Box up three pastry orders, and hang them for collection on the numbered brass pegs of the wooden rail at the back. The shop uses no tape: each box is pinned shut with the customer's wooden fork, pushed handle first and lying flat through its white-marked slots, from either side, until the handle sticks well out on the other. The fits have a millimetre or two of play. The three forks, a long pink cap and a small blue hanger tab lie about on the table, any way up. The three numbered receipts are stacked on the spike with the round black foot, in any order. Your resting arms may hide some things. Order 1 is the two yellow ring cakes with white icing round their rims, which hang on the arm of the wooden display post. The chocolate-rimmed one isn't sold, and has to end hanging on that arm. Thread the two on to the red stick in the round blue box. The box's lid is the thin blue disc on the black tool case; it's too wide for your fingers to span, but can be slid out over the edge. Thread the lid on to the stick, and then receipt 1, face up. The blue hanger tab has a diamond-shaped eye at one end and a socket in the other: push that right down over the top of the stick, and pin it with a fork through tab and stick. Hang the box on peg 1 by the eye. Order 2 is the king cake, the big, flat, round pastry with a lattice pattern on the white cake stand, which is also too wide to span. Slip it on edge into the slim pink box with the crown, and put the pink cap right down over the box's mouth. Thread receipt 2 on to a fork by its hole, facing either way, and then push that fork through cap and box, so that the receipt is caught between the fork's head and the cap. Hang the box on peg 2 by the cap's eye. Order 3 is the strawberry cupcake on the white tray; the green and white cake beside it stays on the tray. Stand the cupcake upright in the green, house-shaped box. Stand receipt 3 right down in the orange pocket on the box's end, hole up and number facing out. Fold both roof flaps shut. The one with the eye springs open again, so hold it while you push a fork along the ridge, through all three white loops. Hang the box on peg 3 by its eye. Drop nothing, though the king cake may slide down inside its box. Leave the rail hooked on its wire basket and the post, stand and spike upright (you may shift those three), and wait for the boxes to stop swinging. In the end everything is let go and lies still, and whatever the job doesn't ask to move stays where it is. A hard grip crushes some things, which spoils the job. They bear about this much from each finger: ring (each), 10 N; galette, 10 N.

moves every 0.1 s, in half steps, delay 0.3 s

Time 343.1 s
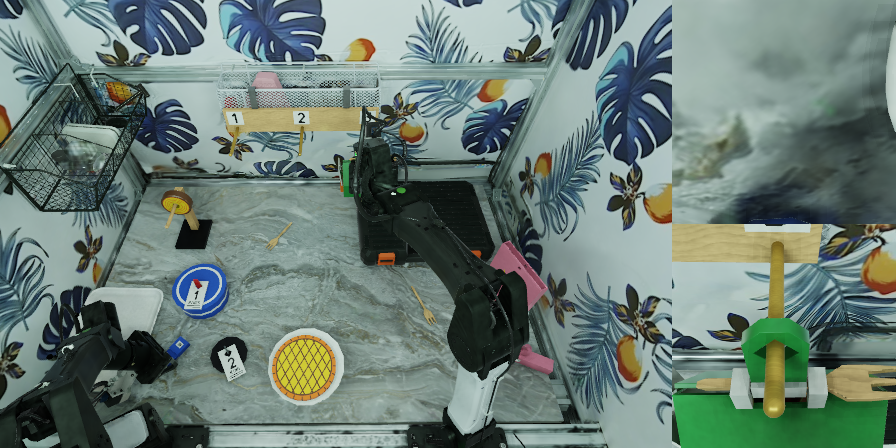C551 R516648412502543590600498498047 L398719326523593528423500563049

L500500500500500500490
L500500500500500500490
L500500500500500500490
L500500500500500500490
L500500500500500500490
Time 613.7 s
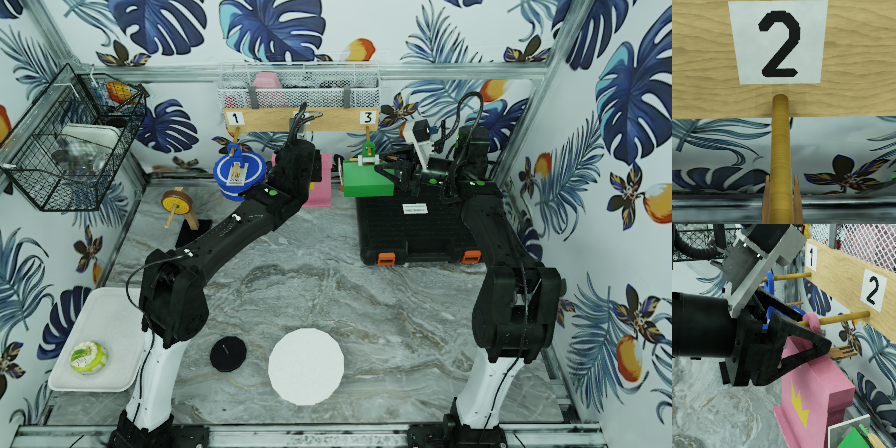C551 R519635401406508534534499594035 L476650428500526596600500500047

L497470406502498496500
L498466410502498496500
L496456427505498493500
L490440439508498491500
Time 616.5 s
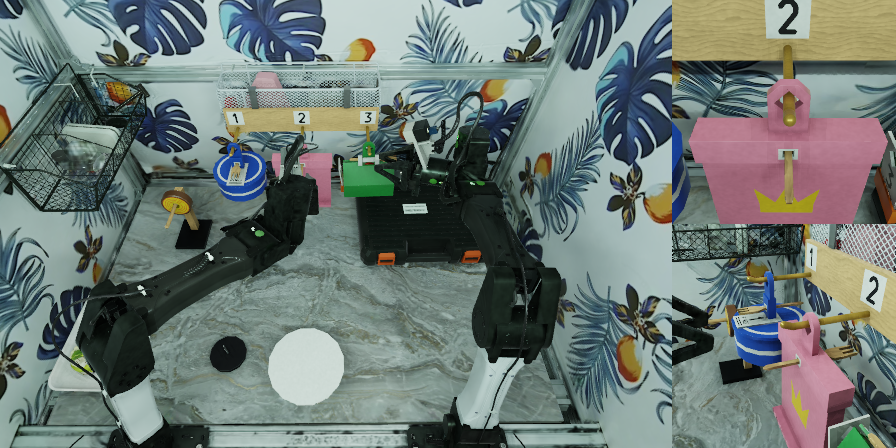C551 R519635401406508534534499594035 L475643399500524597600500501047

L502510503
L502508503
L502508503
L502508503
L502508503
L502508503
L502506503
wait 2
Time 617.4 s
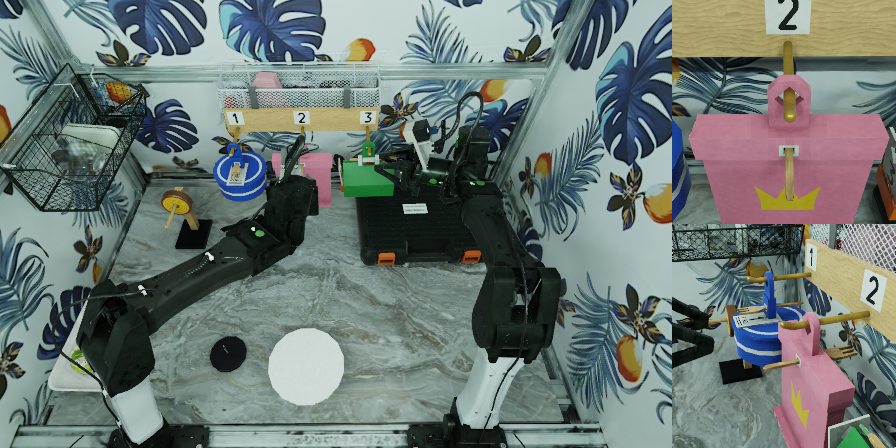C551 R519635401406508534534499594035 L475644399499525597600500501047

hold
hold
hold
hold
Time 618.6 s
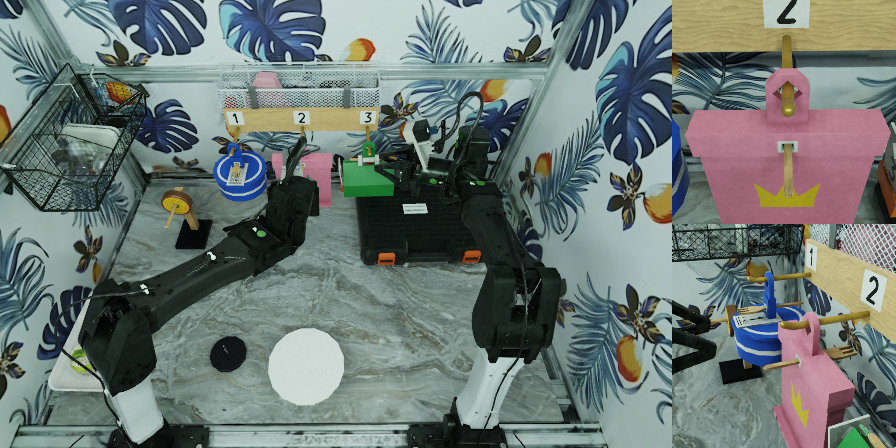C551 R519635401406508534534499594035 L475645399499525597600501501047

hold
hold
hold
hold
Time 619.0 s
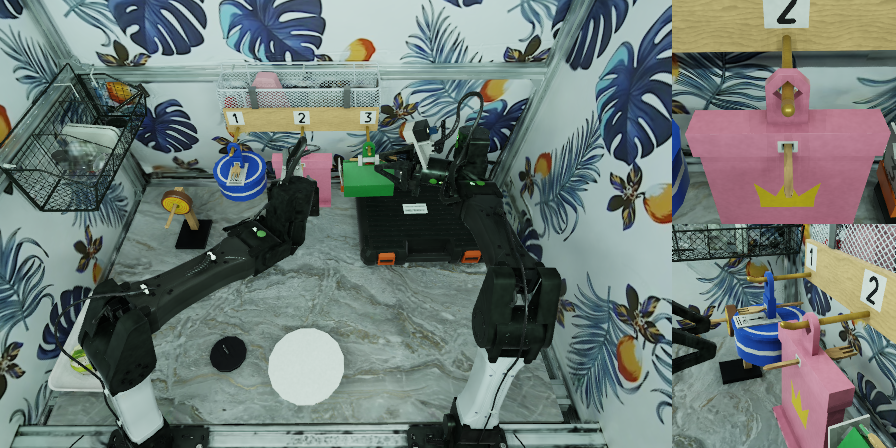C551 R519635401406508534534499594035 L475645399499525597600501501047

hold
hold
hold
hold
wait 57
done
